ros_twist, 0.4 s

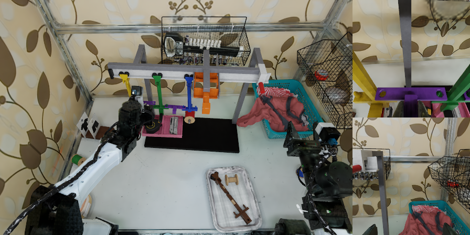R 259 -326 364, 98 -7 17, -7 -100 0, 68. L 431 190 275, 93 -8 -35, -9 -100 0, 14. Camera -115 49 881, 62 2 -78, 0 -100 -2

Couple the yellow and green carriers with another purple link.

right_twist: {linear: {x: 0.000, y: 0.000, z: 0.000}, angular: {x: 0.00, y: 0.00, z: 0.00}}
right_gripper: {position: 0.068}
left_twist: {linear: {x: 0.000, y: -0.002, z: -0.001}, angular: {x: 0.00, y: 0.00, z: 0.00}}
left_gripper: {position: 0.000}
